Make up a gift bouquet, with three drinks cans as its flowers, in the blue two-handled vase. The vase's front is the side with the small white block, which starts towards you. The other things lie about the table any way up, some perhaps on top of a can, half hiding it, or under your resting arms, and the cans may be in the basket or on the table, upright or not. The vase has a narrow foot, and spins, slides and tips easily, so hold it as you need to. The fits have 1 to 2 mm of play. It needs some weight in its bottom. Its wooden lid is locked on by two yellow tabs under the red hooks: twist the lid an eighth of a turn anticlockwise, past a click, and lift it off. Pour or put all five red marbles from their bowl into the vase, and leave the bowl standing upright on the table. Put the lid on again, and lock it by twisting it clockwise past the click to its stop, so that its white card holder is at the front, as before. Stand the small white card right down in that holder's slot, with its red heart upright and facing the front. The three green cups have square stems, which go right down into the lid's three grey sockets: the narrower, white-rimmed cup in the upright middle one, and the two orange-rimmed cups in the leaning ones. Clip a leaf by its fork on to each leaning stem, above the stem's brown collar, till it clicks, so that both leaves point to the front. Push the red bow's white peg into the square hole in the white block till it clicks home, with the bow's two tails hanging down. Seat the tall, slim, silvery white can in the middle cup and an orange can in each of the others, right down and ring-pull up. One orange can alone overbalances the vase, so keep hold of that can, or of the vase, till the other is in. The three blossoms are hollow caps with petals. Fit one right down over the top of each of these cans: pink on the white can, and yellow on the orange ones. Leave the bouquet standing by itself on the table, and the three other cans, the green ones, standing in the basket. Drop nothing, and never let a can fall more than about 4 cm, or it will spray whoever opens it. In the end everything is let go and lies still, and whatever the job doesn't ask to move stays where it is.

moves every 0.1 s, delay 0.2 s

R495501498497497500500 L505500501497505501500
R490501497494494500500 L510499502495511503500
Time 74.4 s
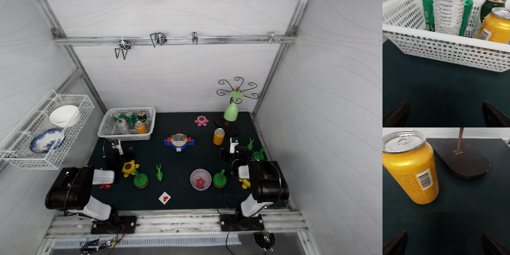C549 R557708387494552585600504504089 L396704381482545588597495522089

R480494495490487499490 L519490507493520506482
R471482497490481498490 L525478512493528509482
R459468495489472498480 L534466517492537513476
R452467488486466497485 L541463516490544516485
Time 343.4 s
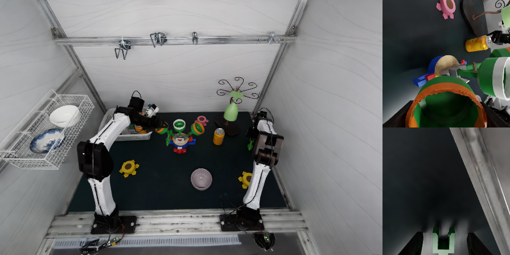C549 R604720414512596524591499459053 L458672398569569523573437472075

R501499501501500500500
R498496505502499499500
R498496505
R500496503
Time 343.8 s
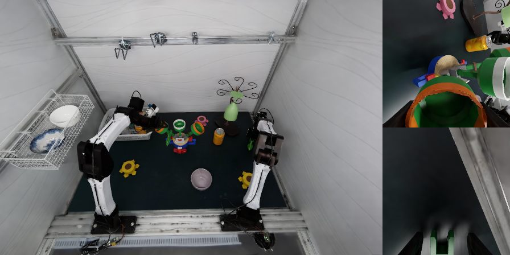C549 R604720414512596525591499459053 L458672398569569523573437472075

R499497503501500500460
R499497502501500500460
R500498502501500500466
R499499501500500500475
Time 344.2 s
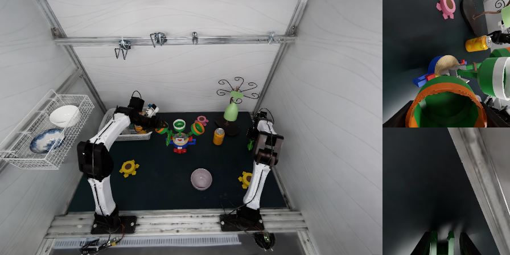C549 R604719415512596526591499459025 L458672398569569523573437472075

R499499501500500500475
R499499501500500500475
hold
hold
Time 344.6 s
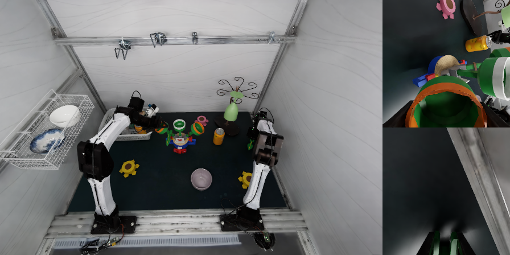C549 R604719415512596526591499459025 L458672398569569523573437472075

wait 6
L500501498499500501514
L500501498499500501514
L499501499499500500513
L501492502503500498500
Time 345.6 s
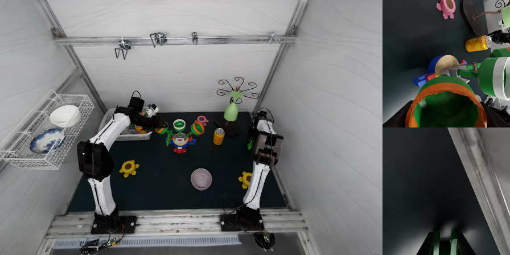C549 R604719415512596526591499459025 L457674397567571521574438475087

L502487504505500498500
L503487503505500498500
R501491500 L500482499505502497500
R501482501501500500490 L498477495505503497500
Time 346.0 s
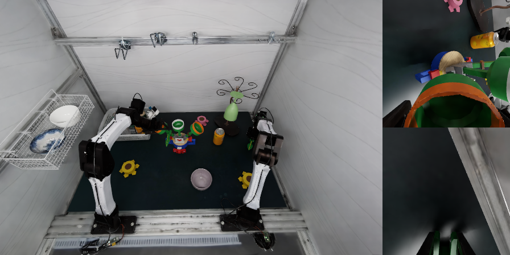C549 R604719415512596526591499459025 L457676396567572520574438476088

R495481497502499503490 L494473492505503497500
R488484491501498507490 L489469490504502497500
R479478488504497511490 L482466491504500499500
R473468488508496514490 L478465493503498500500
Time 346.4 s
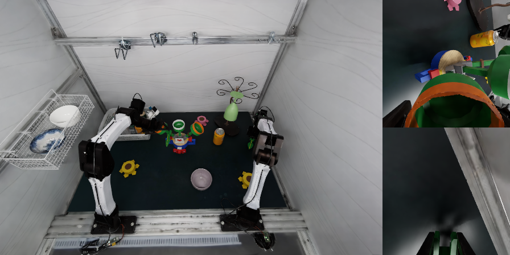C549 R603717415511596526591500459025 L457675395567572519574438474088

R464462485511495516490 L483466492501494503500
R458459485513495518490 L489468488499491505500
R450461480514494520490 L490472487499484510485
R446462477514493522490 L488474489500479513485
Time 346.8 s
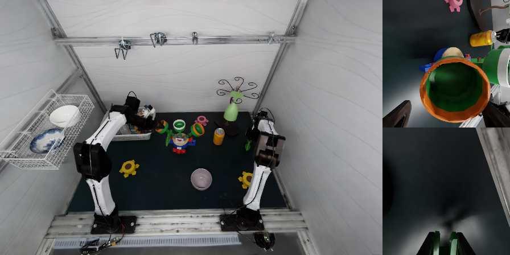C549 R594713409497596528591514462025 L452670393564574520577439479088

R441459473514492522490 L495474483505477517469
R437455473514491522490 L500476477509476520476
R435451472514490521490 L514480472518478520472
R434450470513490520490 L524479474527480518483
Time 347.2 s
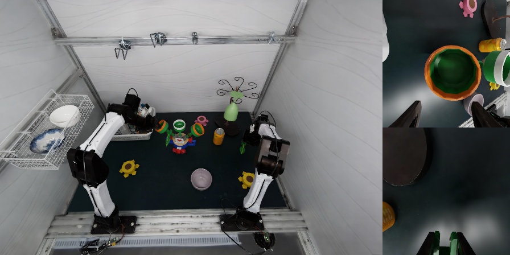C549 R579705398477591533588534468025 L451665387546583530588453493051

R434450468511490518490 L537480477537484512492
R434450467509490517490 L545478482544486506500
R434449468508491516490 L552475484547486496500
R435450467507491515490 L557469484549485486500
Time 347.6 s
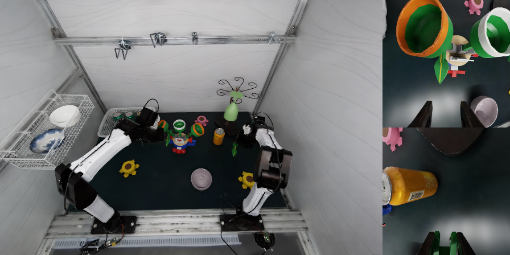C549 R560691389460583538584550479025 L466666370528581551596475488034

R435450470506492514490 L556461480546483474500
R435449475506493513490 L553453475543481464500
R434449483507495514490 L545449476535481458500
R435449491508497515490 L538448477529481455500
